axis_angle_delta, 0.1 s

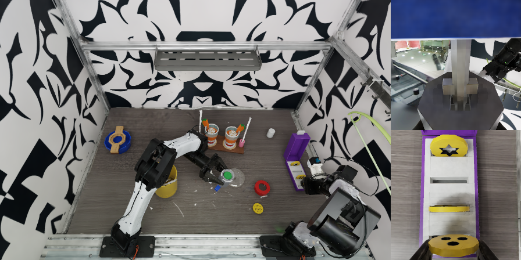R 237 -451 47, 53 0 -85, 4 -100 3, 43. L 210 -68 157, -63 -77 -6, 77 -63 1, 48. Camera -151 59 883, 64 -1 -77, -1 -100 1

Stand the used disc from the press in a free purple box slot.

right position: -0.4 0.5 -1.2; rotation: 0.78 0.62 0.00 1.5; gripper: 3.8
left position: 0.0 0.0 0.0; gripper: 0.5
